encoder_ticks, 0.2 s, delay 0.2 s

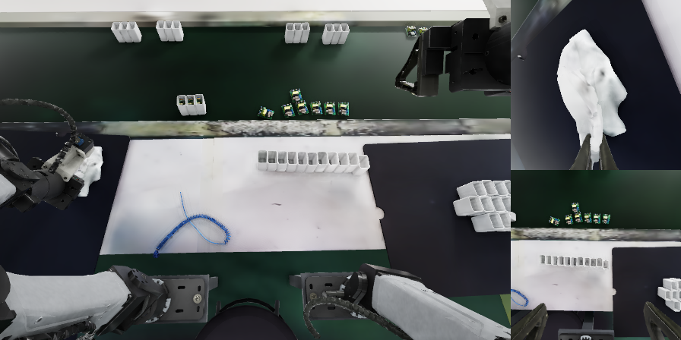R joints -12 77 98 -85 -7 -11, 271 -237 354, 46 3 -89, 2 -100 -2, 93. L joints 45 92 40 -12 7 76, 247 422 61, 39 23 -89, -45 -80 -40, 8. Camera 50 4 602, 37 -1 -93, -2 -100 1
1911,2920,3159,1085,1969,1920,93,2563,3092,2500,1913,2130,2911,8

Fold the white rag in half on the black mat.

1911,2920,3159,1085,1969,1920,93,2515,3039,2322,2232,2038,2887,0
